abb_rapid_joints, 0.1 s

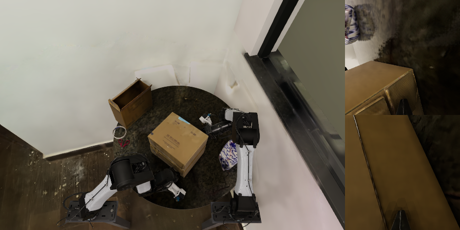R joints -1 149 97 -64 -60 -23, 380 -172 83, -19 87 -45, -1 -46 -89, 0. L joints -68 131 37 55 -10 86, 188 -65 40, 45 -63 -63, -30 56 -77, 0. Camera -116 -15 1114, 53 -2 -85, 0 -100 2
T_ROB_R: MoveAbsJ [-1.5,148.6,97.1,-64.0,-60.0,-22.9], vmax, fine, tool0;
T_ROB_R: g_MoveTo 0.0;
T_ROB_L: MoveAbsJ [-67.6,131.4,36.6,54.5,-10.3,85.7], vmax, fine, tool0;
T_ROB_L: g_MoveTo 0.0;

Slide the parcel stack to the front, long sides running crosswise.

T_ROB_R: MoveAbsJ [-3.5,152.6,100.3,-68.3,-55.9,-25.0], vmax, fine, tool0;
T_ROB_L: MoveAbsJ [-66.8,129.9,33.6,59.5,-14.4,84.9], vmax, fine, tool0;
